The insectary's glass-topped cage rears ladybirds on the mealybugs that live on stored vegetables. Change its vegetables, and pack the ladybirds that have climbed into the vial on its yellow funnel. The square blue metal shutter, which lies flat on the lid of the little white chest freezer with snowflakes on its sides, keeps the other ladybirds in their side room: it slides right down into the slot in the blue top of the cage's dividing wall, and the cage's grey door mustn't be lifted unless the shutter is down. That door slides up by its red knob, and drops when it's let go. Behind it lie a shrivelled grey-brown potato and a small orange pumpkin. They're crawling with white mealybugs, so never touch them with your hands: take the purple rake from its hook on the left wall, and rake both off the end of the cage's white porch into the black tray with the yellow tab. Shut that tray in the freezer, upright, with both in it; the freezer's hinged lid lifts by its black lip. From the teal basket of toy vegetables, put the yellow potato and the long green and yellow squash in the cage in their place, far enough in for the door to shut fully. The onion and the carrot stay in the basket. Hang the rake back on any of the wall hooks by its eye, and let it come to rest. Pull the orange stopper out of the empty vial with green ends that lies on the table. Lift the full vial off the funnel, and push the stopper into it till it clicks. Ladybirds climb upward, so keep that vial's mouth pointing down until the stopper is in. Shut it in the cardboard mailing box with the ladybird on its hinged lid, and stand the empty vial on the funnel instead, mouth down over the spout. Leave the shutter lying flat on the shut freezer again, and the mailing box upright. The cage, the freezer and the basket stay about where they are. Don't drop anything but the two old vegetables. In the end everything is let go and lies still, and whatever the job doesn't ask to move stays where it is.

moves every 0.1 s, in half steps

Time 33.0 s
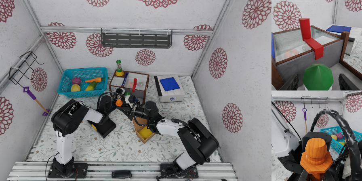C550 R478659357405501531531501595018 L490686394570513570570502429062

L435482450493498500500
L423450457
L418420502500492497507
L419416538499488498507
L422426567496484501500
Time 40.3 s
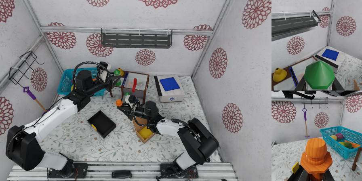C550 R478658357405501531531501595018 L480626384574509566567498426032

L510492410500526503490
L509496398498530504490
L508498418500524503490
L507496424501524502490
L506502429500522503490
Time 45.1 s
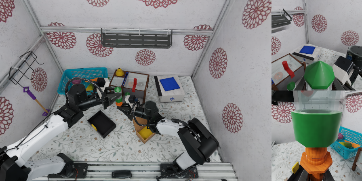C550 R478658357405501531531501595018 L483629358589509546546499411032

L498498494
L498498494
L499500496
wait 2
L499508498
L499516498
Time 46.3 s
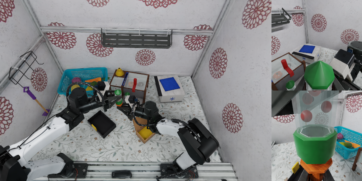C550 R478659357405501531531501595018 L483634357589507545545500411032

R501466502511500509490 L501556502487500506490
R501452502516500513490 L501566502481500511490
R500436500522500517490 L501580502474500516490
R500426500523500518490 L502588503471500518490
R500418500527500520490 L502596503468500520490
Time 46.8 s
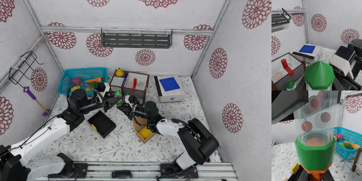C550 R478658357405500531531500595018 L483635357589507545545501411032

R501424502525500519490 L502592503469500519490
R500426500523500518490 L502588503469500519490
R502442499518500515490 L501572502476500515490
R502456499515500511490 L501558502479500512490
R502466499511500509490 L501548502483500510490
R502466499511500509490 L501548502483500510490
R502474499509500506490 L501540502486500508490
R502482499506500505490 L501532502487500506490
R502486499505500504490 L501526502489500505490
R502492499502500503490 L501520502491500504490
R502498499501500502490 L500514500494500502490
R502504499500500500490 L500508500
R502506499 L500506500496500501490
R502506499 L500506500
R502506499 L500506500
R502506499 L500506500
R502506499 L500506500
R502506499 L500506500
R502506499 L500506500
R502506499 L500506500
R502506499 L500506500
R500506500 L501506502
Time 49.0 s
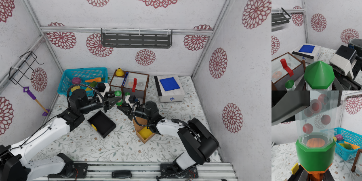C550 R478658357405499531531500595018 L483635357589507545545500411032

R500506500 L501506502
R500506500 L500506503
R500506500 L500506503
R501506502 L500506503
R500506503 L501506502498500501534
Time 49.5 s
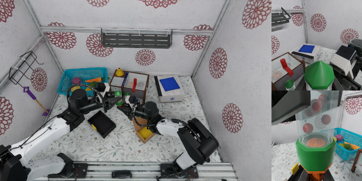C550 R478658357405499531531500595018 L483635357589507545545500411036

R500504500 L501506502498500501534
R500504500 L501506502498498501524
R500504500 L500506503
R500504500 L500506503
R500504500 L500506503
R500504500 L474510491497498502500
R500504500 L446514479
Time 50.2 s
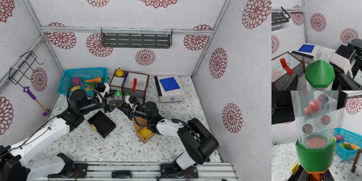C550 R478658357405499531531499595018 L481636356589508545545499411064

R501504502 L423514464
R501504502 L411510460497500502500
R515496490479504495490 L426538499495498503500
R531490478462508495490 L440572540492496506500
R547474469445512495490 L464606577491492509500
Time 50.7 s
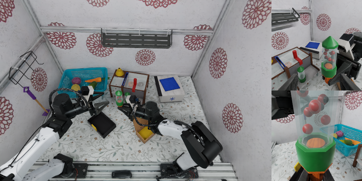C550 R480657355405503533533507594018 L465639356586508551551498414064

R553462465438514495490 L479620595493488507500
R553482468428518492490 L499610592503486505500
R552500473423520488490 L508596587512484504500
R553508478420524488490 L520578581520480503500
R553510478420526488490 L529578580520476503500
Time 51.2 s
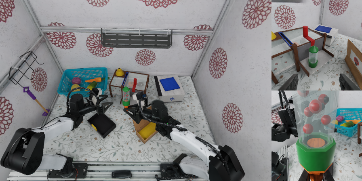C550 R489652347409520537542540582018 L465668374581519556558491419064

R554512476422528487490 L542568563520476503500
R553512475425528487490 L546558555521474502500
R552516473426532486490 L543536543520476501500
R552518470429532486490 L538524537519478499500
R550522470431536485490 L526508533518480497500
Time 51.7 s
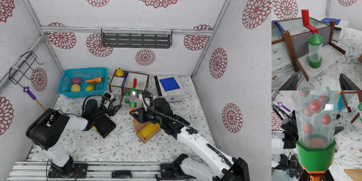C550 R497655343419544539559564549018 L476684380575521563565496424064

R549522468434536486490 L519498531515484497500
R548526471435540485490 L510486527514488495500
R545528470437540483490 L503480522512490496500
R542534470438542482490 L500482517509492496500
R541540471439544479490 L502486513508496497500
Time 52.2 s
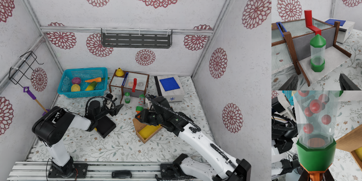C550 R505661339434566536573568507018 L477684382571518568569499428064

R542546473441546478490 L502488510508496497500
R543546474444548476490 L504488509506498498500
R542550476448552475490 L504490509506498498500
R540552477452552473490 L504492509506498498500
R538558481455554471490 L504492509506498498500
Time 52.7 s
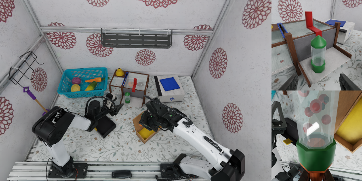C550 R511672336455585527578552464018 L477684382571518568569499428064

R538562485458556468490 L504492509506498498500
R535570487461558466490 L504492509
R532576490465558464490 L504492509
R528572495470554468490 L503494508
R525566497476550470490 L502494506
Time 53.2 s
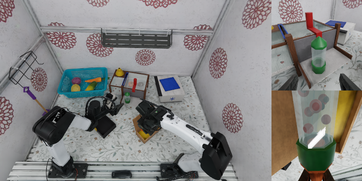C550 R514688335480596517568526432018 L477684383571517568570499428064

R522548497483540475490 L502494506
R518536497486532480490 L502494506
R517520496492520486490 L502496506
R518508495495512489490 L502496506
R519500492496508491490 L502496506
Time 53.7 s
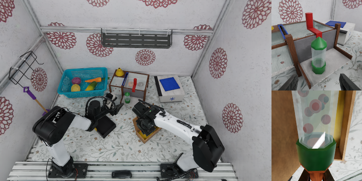C550 R514693336487598514559519421018 L477683383571516569570499428064

R519500489495504489490 L502496506
R519502489495504489490 L502496506
R519500489495502489490 L503496505
R521502488495502489490 L502496503
R520502486495502489490
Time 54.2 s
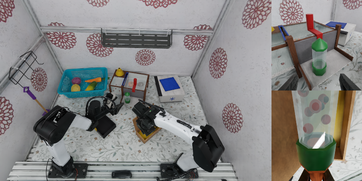C550 R514693336487598515558519421018 L478683383571516569570500429064

R520502486495502489490
R520502486495502489490
R520502486495502489490
R520502486495502489490
R520502486495500489490
R520502486495500489490
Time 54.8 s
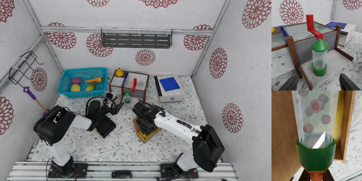C550 R514693336487598515558520421018 L478683383571515569570500429064

R520502486495500489490
R520502486493500490490
R520502486493500490490
R518502485493500490490
R518502485493500490490
R520502486493500490490
R520502486493500490490
R518502487493500490490
R518502487493500490490
R517502486493500490490
R517502486493500490490
R518502487493500490490
R518502487493500490490
R518502487493500490490
R522526487493496490490 L514508512
R528550488492490489490 L530516525
R529570489493486490490 L540522536
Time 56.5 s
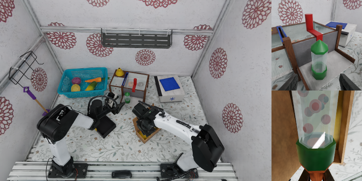C550 R515697335489599514560517422018 L481685386571515569570500428064

R524576493494484492490 L541522537
R514562500498488497490 L533516533
R507550503500492500490 L529510531
R504542502 L525508529
R506542501 L524506527
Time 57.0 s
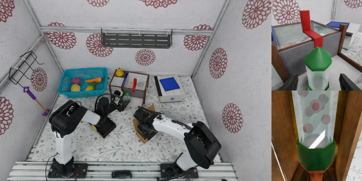C550 R517708335491599513564516425018 L488687393571514569570501428064

R506538498 L521508522
R508534497 L517510517
R508524497496498498516 L509514509492500503460
R509516496496498498516 L502516503492500503460
R511514492493500497512 L497518500492500503471
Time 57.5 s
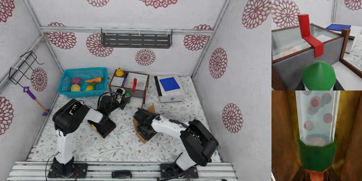C550 R516711336489598514564518426032 L491686396571513569570501428032

R515512490492500496500 L497516500492500503486
R517512486491500494500 L497516500492500503486
R517512486491500494500 L497518500492500503486
R517482483492500496500 L497516500492500503490
R519452482492500496500 L497516500492500503490
R516448484493500497500 L497516500492500503490
R516424484 L495488496492500503490
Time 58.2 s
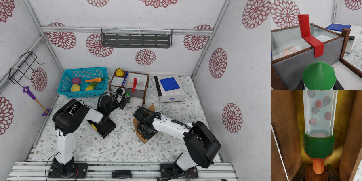C550 R516706336489598515564519426032 L492686396571513569570501428032

R523416477493500497500 L493460493494500502490
R529400475492500496500 L489434488494500502490
R531390478492500496500 L488408486
R538390502492500496531 L484382499500498497490
R545394525492498496531 L481370511502494496490
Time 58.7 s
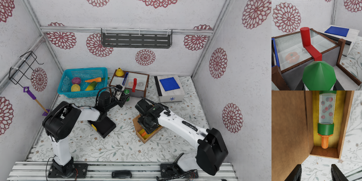C550 R517685339487597518562523425054 L491675395571516569570501428032

R550404553495498496517 L478364535500490497490
R545414567495496496500 L468364552499484498490
R539446563495492496500 L463384563497482500490
R532464556494490499500 L463408558494482499490
R527478545494490499500 L467430550491484501490
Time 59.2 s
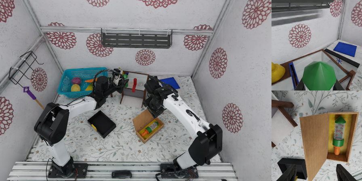C550 R524670357487596524560527425063 L488652406565513575575502434032

R515500536496492501500 L468436552493482500490
R506520530497492502500 L467436557494482499490
R502534523497494502500 L466442566494480499490
R500530517497494502500 L470472548493486500490
R497540510494496502500 L470482551491484501490
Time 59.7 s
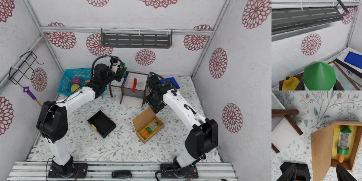C550 R526672364487596525562528426063 L484639416558513580581502441032

R495546506495496503500 L468480559492482499490
R493556505495496503500 L467466575494480499490
R499554498495498503500 L458468583498476497490
R504546495 L455478586496474498490
R506536491 L457490582496476498490
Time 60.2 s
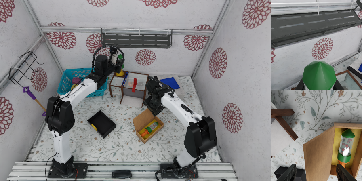C550 R526681364487596523562526426063 L480634432549514586587502451032

R520520476498498504481 L462512581496476498490
R530504462499498506481 L462526578496476498490
R526492464499498506489 L469522556496482498490
R529486458508496511500 L472522544498486497490
R531494454514496517500 L474518536501488494490
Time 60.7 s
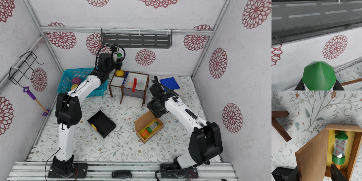C550 R530683359485595526561530427044 L476642444539518590592502460032

R533506450523496525500 L481510525505490494490
R522506465533494533500 L485510518505492494490
R516518474536492533500 L488496511508496494490
R515530477535490532500 L489486505508496494490
R514540478532490529500 L488488504505496494490
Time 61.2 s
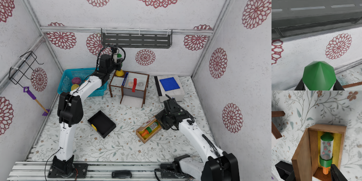C550 R539689349472587542554550432044 L476645446537517591593502462032

R511542480534490527500 L488492504504498495490
R505544487532488524500 L490494502504498495490
R503542493531488522500 L490494502504498495490
R501534494520488515500 L490494502
R500526490513488508500 L490494502
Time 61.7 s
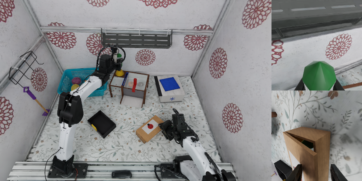C550 R544702344464579550548562438044 L476645446537517591593502462032

R504518488507490503500 L490494502
R509520481503492500500 L490494502
R511496480500492500500 L491490501
R508474480500492500500 L496488501
R503466483501492502500 L499490498
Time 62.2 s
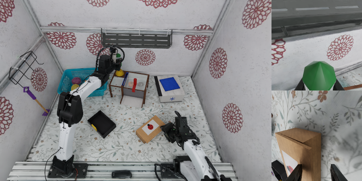C550 R547703341465579551550562439044 L474646447536515592593500463032

R498458487501492502500 L500492497
R496462488498494504500 L500492497
R495466486498494504500 L500494497
R496468488498494504500 L500494497
R495470489498494504500 L500494497
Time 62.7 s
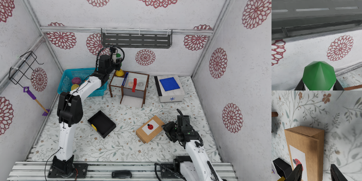C550 R548698340466579550551561439044 L474645447536515592593500463032

R494476492499494506500 L500494497
R494476492501496504500 L500494497
R496474491501496504500 L500494497
R495468493501496504500 L500494497
R495472496501496504500 L500494497
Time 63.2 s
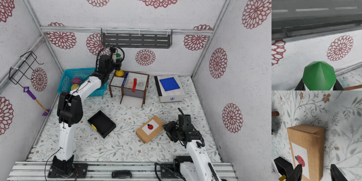C550 R548695339466580550551560438044 L474645447536515592593500463032

R495480496501496504500 L500494497
R494488495501494504500 L500494497
R493488497501494504500 L500494497
R492486499503494505500 L500494497
R492486499503496505500 L500494497
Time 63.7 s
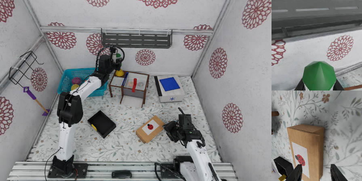C550 R548695338466580549551560438044 L474645447536515592593500463032

R492486499503496505500 L500496497
R492486499502496506500 L500494497
R492488499502496506500 L500496497
R492488499502496506500 L500494497
R492488499502496506500 L500494497
R492488499502496506500 L500494497
R492488499502496506500 L500494497
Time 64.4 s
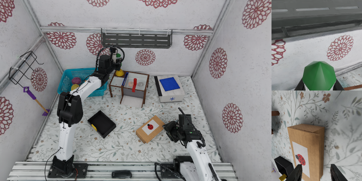C550 R548695338465580549551560438044 L474645447536515592593500463032

R493488500502496503500 L500494497
R496488501 L500494497
R497492502 L500494497
R498494501 L500494497
R498496501 L500494497
R498496501 L500494497
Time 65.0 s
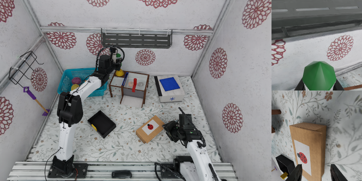C550 R548694338464579549551561439044 L474645447536515592593500463032

R500476524504492495520 L502502499
R503458547507488490520 L502510503
R505456548510488490511 L502510503502500499490
R506460554511486488500 L502514503
R509460557511484485500 L503518505
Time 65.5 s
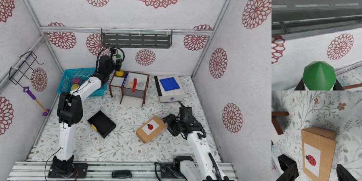C550 R548687346464579549557560444064 L474647447536516592593500463032

R509444572517482483500 L505522507
R510454559516486484500 L505514507
R513462560515486482500 L506516508504498499490
R513464567513486481500 L506520508
R515458580515484480500 L504526509
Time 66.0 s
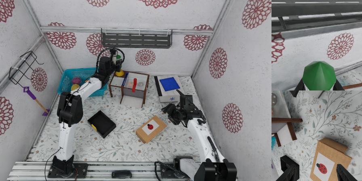C550 R549678359465578551567559455064 L474648447536514592593500463032

R513466564513486481500 L502528510
R515468566513486481500 L502528510
R515470570513486481500 L504524509
R517468583514484478500 L504526509
R515478566512488482500 L504526509
